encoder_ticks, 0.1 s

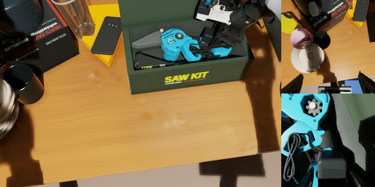R joints 5 138 127 -67 -26 -70, 505 -188 92, 14 45 -88, 97 -23 4, 56. L joints 12 78 98 -85 6 11, 274 342 304, 43 -1 -90, 0 -100 1, 92. Camera -1 -1 711, 45 4 -89, 3 -100 -4
2101,3621,3489,1280,1757,1252,56,2179,2937,3159,1078,2115,2171,92

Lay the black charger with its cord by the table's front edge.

2100,3606,3466,1295,1771,1268,56,2179,2937,3159,1078,2115,2171,92
